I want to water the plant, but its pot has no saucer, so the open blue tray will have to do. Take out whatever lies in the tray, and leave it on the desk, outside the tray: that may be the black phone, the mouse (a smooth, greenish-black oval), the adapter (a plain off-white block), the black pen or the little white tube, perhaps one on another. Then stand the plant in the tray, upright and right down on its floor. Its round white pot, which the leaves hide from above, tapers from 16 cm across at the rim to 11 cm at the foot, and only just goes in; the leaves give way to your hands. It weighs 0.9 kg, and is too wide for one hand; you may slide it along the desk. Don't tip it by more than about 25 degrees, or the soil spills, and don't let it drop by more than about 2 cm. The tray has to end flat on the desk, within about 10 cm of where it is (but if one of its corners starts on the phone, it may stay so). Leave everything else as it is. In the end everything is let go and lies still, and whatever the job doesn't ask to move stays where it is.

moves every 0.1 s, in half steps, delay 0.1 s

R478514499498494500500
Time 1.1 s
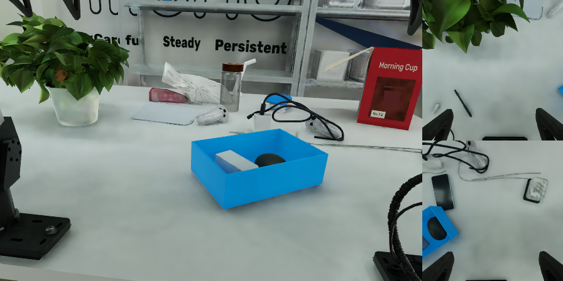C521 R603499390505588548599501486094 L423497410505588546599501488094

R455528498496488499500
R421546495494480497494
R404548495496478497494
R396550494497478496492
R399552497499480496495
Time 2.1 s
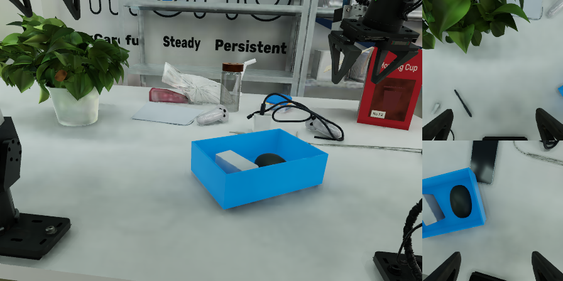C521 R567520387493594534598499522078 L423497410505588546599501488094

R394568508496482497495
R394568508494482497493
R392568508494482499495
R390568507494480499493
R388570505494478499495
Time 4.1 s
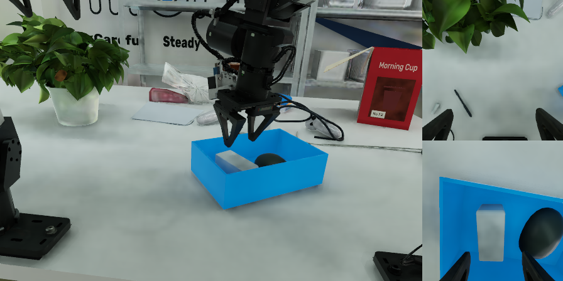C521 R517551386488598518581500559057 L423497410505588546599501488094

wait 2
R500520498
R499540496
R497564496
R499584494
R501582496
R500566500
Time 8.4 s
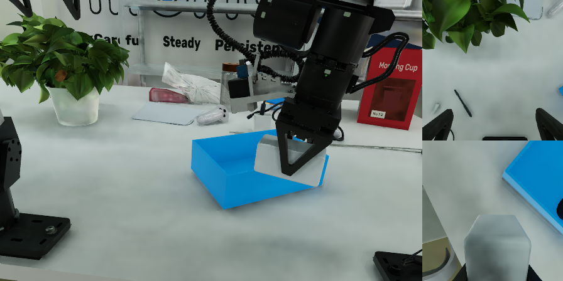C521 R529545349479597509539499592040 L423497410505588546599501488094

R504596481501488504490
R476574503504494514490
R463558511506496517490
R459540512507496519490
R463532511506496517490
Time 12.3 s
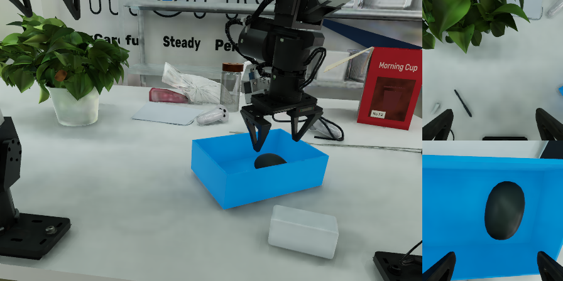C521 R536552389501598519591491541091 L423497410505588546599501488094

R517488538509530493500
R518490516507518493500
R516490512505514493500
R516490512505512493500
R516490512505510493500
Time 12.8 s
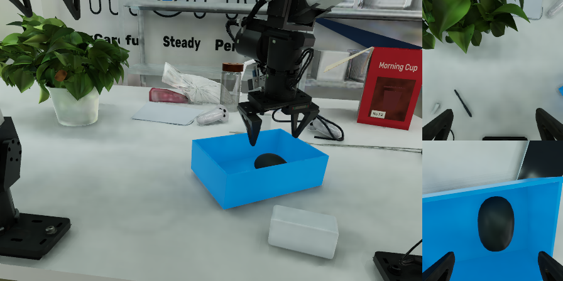C521 R536552394504598522595490530092 L423497410505588546599501488094

R513490510503508496500
R511496507501506496500
R510500501
R507502495
R505502493
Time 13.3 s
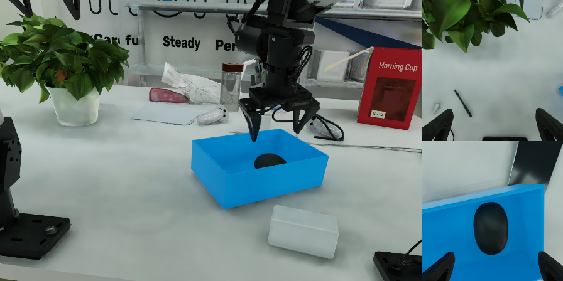C521 R537550396506597525596487525092 L423497410505588546599501488094

R503500496
hold
hold
hold
hold
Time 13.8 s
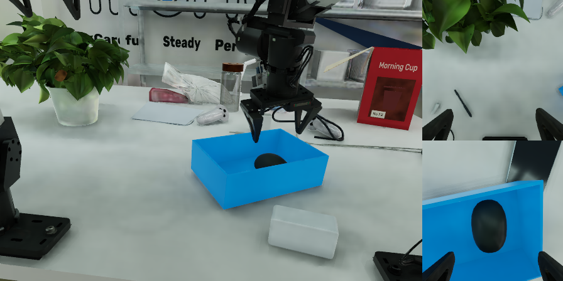C521 R538550395508597524596486525092 L423497410505588546599501488094

hold
R498510498500492500500
R499520496500484500500
R499520496500484500500
R501520494500488500500
R498512498503492504500
R496510501503494504500
R496508501503494504500
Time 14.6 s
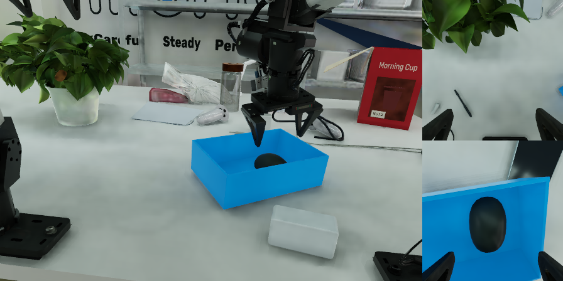C521 R539552395508597523595485529092 L423497410505588546599501488094

R494506501503494504500
R494504501503496504500
R494500501503498504500
R494498501
R496496499
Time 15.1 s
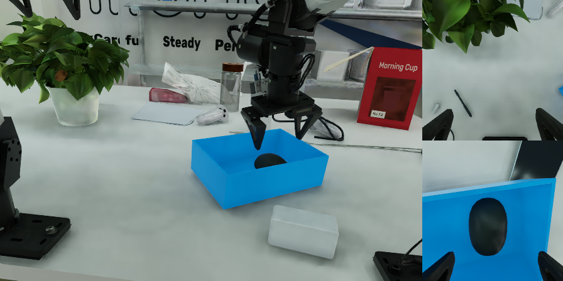C521 R539553395508597523594485531092 L423497410505588546599501488094

R498494498
R498494498
R500496498
hold
hold
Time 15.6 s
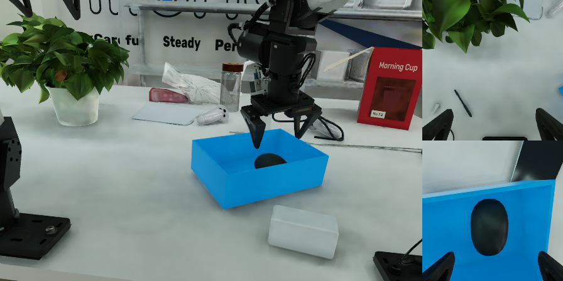C521 R538553395506597524594486531092 L423497410505588546599501488094

hold
R500526498
R500552498
R500568500
R495568507
R491564511
R491564511
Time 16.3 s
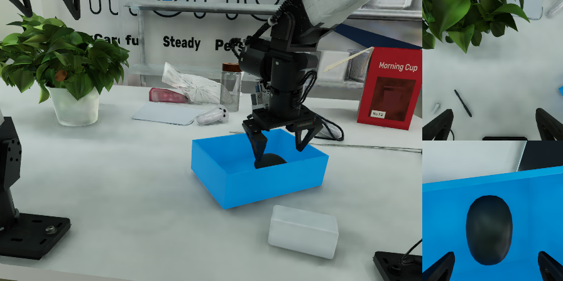C521 R540560393506597524594486531092 L423497410505588546599501488094

R493550509
R495534507
R495522507
R498522502
R500522500
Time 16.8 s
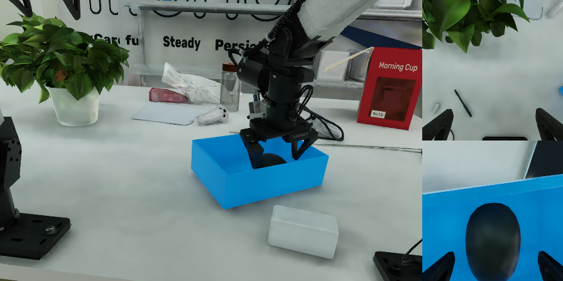C521 R539565395505597526594487531092 L423497410505588546599501488094

R500522498
R502520498
R502512498
R500504498
hold
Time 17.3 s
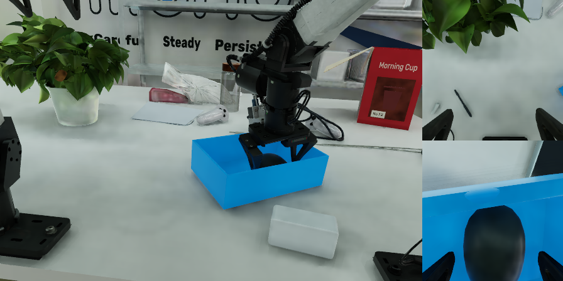C521 R539567395506597524594486531092 L423497410505588546599501488094

hold
R500500500500500500460
R500500500500500500460
R500500500500500500473
R500500500500500500484
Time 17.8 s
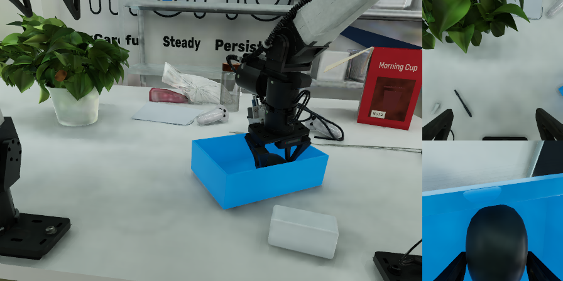C521 R539567395506597524594486531065 L423497410505588546599501488094

R502500500500500500484
R502500500500500500484
R500478500
R500456500
R500412500
R498368502
R525348493
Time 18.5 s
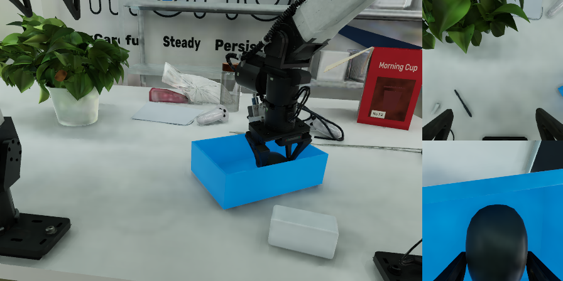C521 R538564395507597523594486531065 L423497410505588546599501488094

R559350476
R608396449
R635438438496502497490
R644472428494500497490
R643488422491496495490
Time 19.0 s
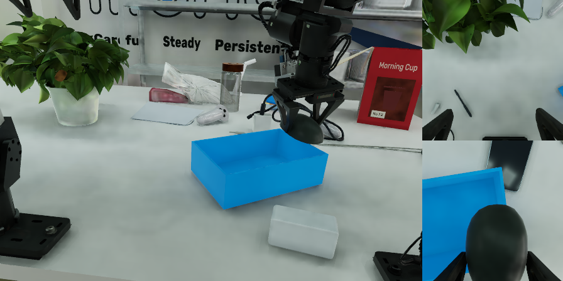C521 R552545392505596527596488527065 L423497410505588546599501488094

R636490429496494497490
R629490436498492498490
R602522446498490500490
R573556456498486500490
R531588474498484500490
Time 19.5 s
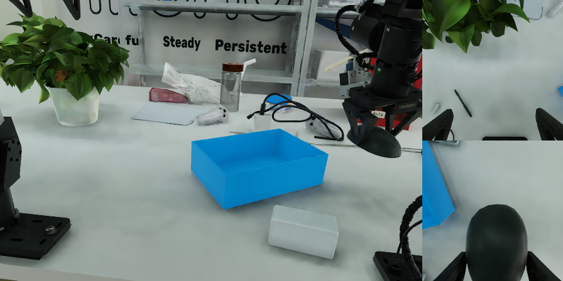C521 R579545381509597524597486521065 L423497410505588546599501488094

R506596501506484503490
R496576527515488504490
R495564537519492504490
R495544539519496504490
R497534537519498504490
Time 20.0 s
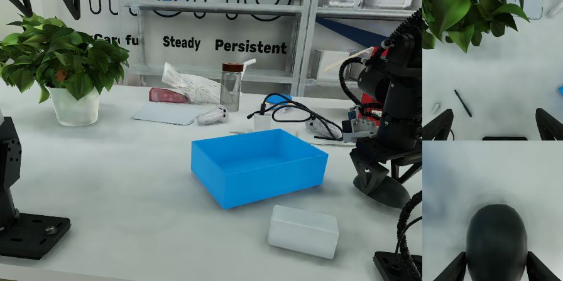C521 R583567373508598517595487528065 L423497410505588546599501488094

R496514533517498504490
R500500500500500500490
hold
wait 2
R498500500500500500522 L497514523500506502500
R498500500500500500522 L494526545501510504500
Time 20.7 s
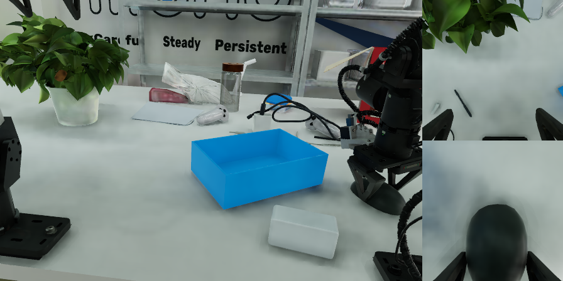C521 R583570374508598518595487528067 L423497410505588546599501488094

R500474502500500500517 L491548580499520508492
R500448502 L486566607499526510491
R498406502 L484572623502530512489
R495368507 L483570627506534511494
R487352508509500509494 L485566629508536511492
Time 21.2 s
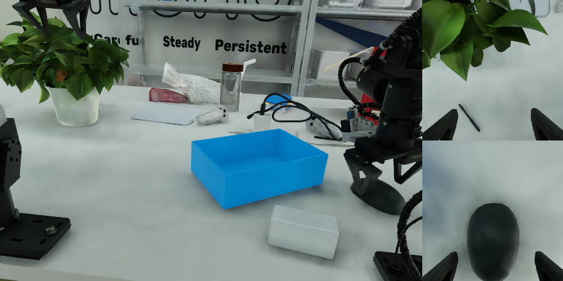C521 R584563376508598519595486528085 L421508426505590542597505477082

R482356500510500513494 L487562631510536511494
R466370505515502524485 L488554635510538511491
R454378516522502531488 L486546637513538510494
R452400519525504533488 L486544635513538510492
R456416518522504531494 L485548627511536509495
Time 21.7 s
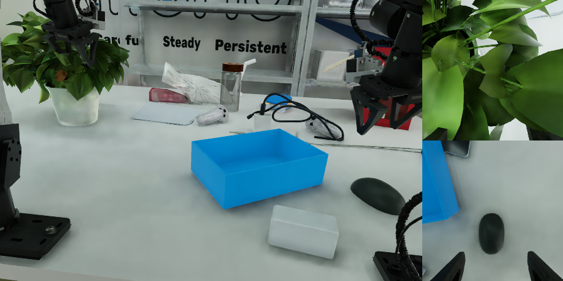C521 R580541382501595531596490527069 L419522447507592540591510460070

R469442508515504522500 L488540607509532507494
R480458503510502515500 L493532584507526505500
R486468498507502509500 L496514549506518503500
R490470497507502507500 L499502526506512501500
R492470497507502507500 L502496512504508499500
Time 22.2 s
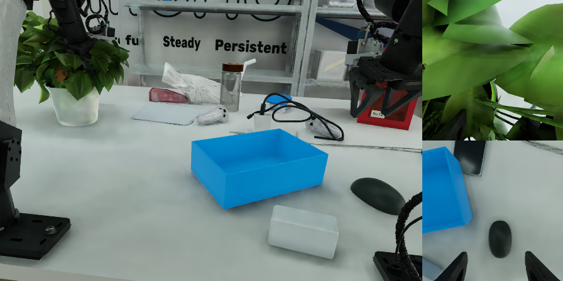C521 R576534384492592537597498525064 L416532466508591541583517446062

R492470497507500507500 L501496510504506497500
R492472499507500505500 L501496510504506497500
R496482499 L501496510504504497500
R498494498 L501498510
L499502508
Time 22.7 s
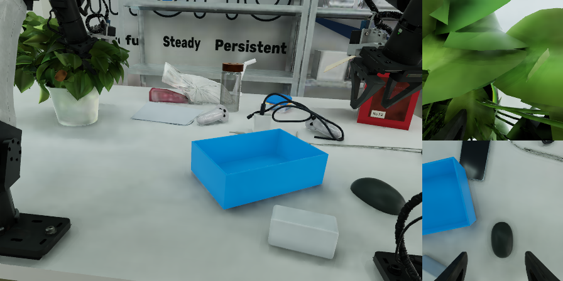C521 R575530384490591540597500524064 L417531467509590542581518444062

L499506504
L500506502
hold
hold
hold
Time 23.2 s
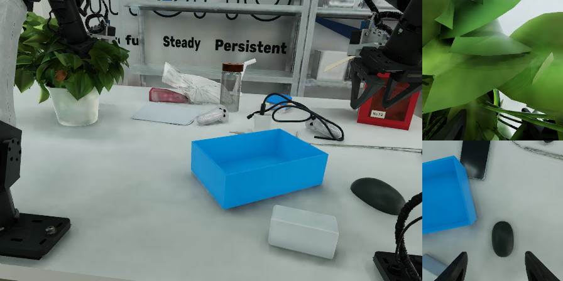C521 R575530384490591540597500524064 L416531467510590543581518444062

L498524500
L494550503
L494570503
L492578499
L490562503
L491556505
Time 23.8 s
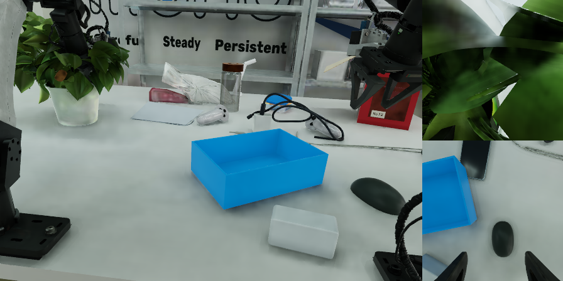C521 R575530384490591540597500524064 L416539468510590543581518444062

L494542503
L498530498
L499520494
L501518490
L500520488494502499500
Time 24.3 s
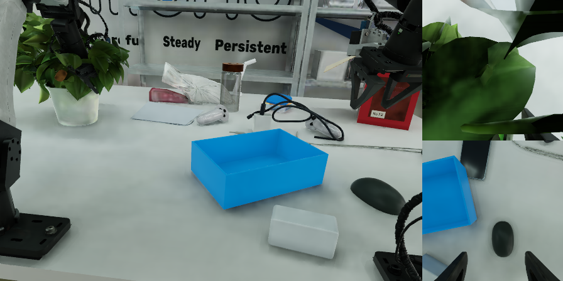C521 R575530384490591540597500524064 L415543470509589545581519444062

L500516488494500499500
L499508492
L501506492
L501504494
hold
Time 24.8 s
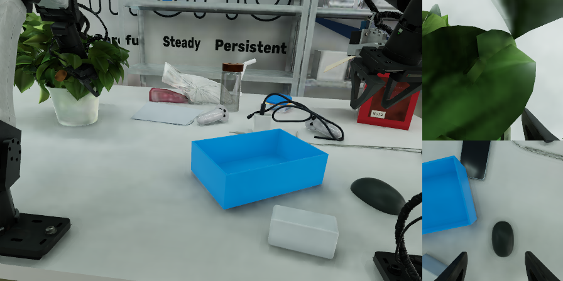C521 R575530384490591540597500524064 L415546469510590543581518444062

hold
hold
L500500498498500500460
L500500498498500498460
L500500498498500498460
L502500498498500498477
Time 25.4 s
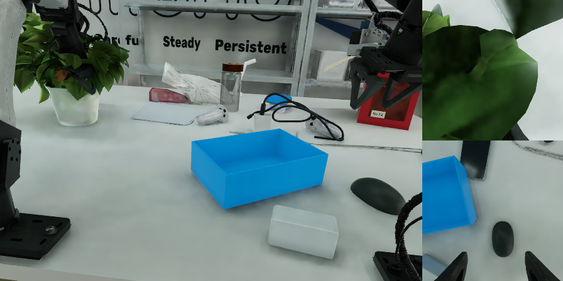C521 R575530384490591540597500524064 L414545469510590543581518444023

L499500496498498500488
L501500494496498501489
L501500494496498501489
L501500496498498500489
L511496488
L522492481
L540492466
L554490454
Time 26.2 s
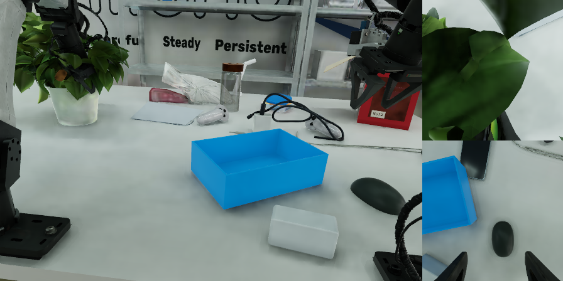C521 R575530384490591540597500524064 L415545469510589544580519444012

L578490437
L599490426494500497490
L607490423494502497490
L609490425494502497490
L607490425495502495490
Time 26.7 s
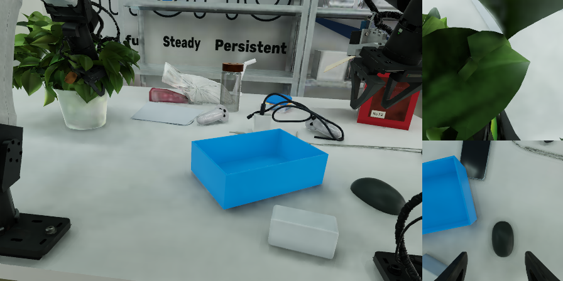C521 R575530384490591540597500524064 L426545460508589545581521445012

L603490426497500494490
L603490424497500494490
L601490426497500494490
L601490426497500494490
L500500500500500500490
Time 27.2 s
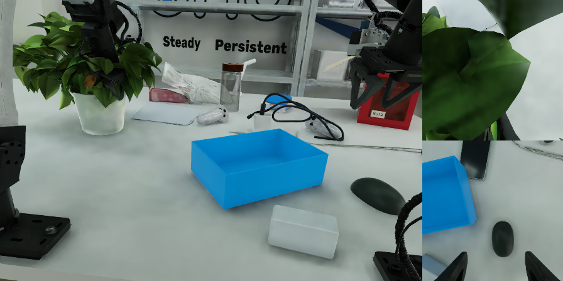C521 R575530384490591540597500524063 L440545451508590543580520443012

L500500500
L480498517
L463500525
L469500522
L476502517
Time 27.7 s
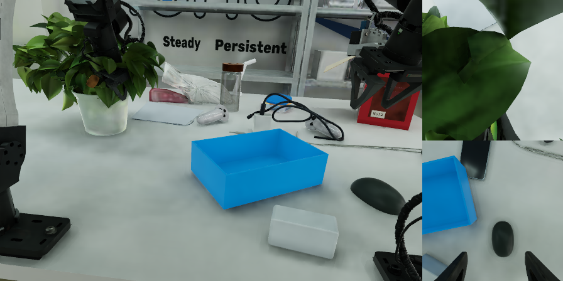C521 R575530384490591540597500524063 L442545450509590543580520443012

L485502510
L489502508
L489502508
L489502508
L491502505
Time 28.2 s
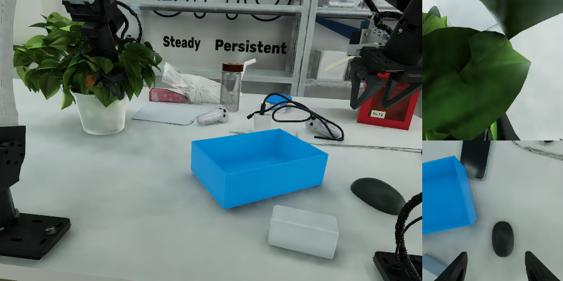C521 R575530384490591540597500524063 L441545451509590543579520443012

L494502503
L496502501
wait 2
L507494493498500498490
L518488485497500494490
L535486473497500494490
L552484463497500494490
L568484451497498494490
L582484437497500494490
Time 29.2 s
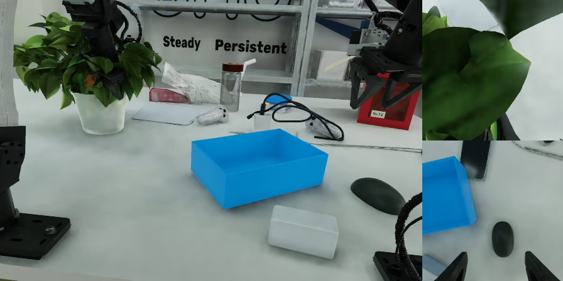C521 R575530384490591540597500524063 L441545452508590544580521444012

L593482425497504492490
L598482420497508492490
L598482420499508492490
L500500500500500500490
L500500500
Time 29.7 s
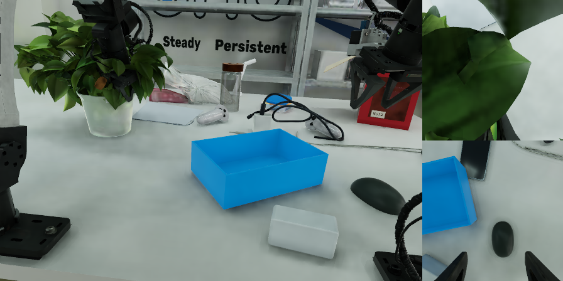C521 R575530384490591540597500524063 L447545448506590544582521446012

L493498509
hold
L505500495
L505500495
L511484492497508496490
L517468488497512494490
L541462472497512494490
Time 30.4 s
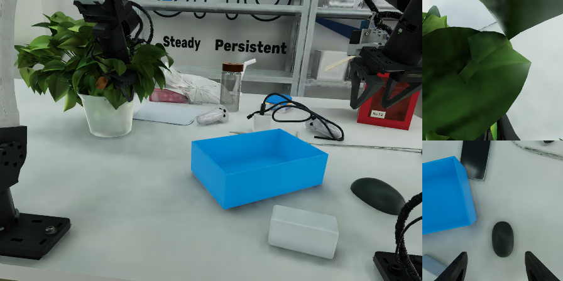C521 R575530384490591540597500524063 L447545448506590544582521446012

L565456455499510494490
L588458436501508494490
L614458416501508492490
L624456405503508490490
L620458403505506489490
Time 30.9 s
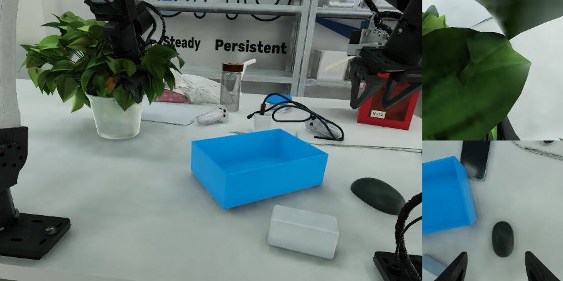C521 R575530384490591540597500524063 L457545442506591541580520444012

L611458408507502491490
L603460413507498489490
L601458414507498489490
L599460414507498489490
L585468424507498489490
